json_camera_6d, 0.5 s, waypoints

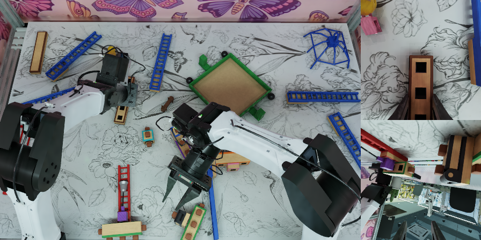R -19 186 722, -52 84 19, 85 53 -2, 31. L -167 -83 963, 7 -11 99, 99 12 -6, 31. Camera 866, 0 -40 -92
{"right": {"position": [-0.019, 0.186, 0.722], "rotation": [0.121, -0.148, 0.982, 0.848, 0.529, -0.025], "gripper": 0.031}, "left": {"position": [-0.167, -0.083, 0.963], "rotation": [0.115, -0.986, -0.120, 0.991, 0.123, -0.058], "gripper": 0.031}}

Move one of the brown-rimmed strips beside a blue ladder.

{"right": {"position": [-0.019, 0.186, 0.722], "rotation": [0.123, -0.148, 0.981, 0.848, 0.530, -0.026], "gripper": 0.032}, "left": {"position": [-0.177, -0.096, 0.922], "rotation": [-0.041, -0.995, -0.090, 0.999, -0.038, -0.033], "gripper": 0.000}}
